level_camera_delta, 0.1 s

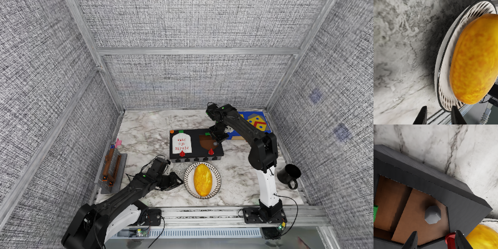R 174 756 496, 0 100 -1, 50 -1 -87, 41. L -37 821 275, 68 72 14, 71 -69 13, 27. Camera 889, 0 77 63, 100 0 0

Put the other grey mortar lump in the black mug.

R501513505502499501501 L500500500500500500501
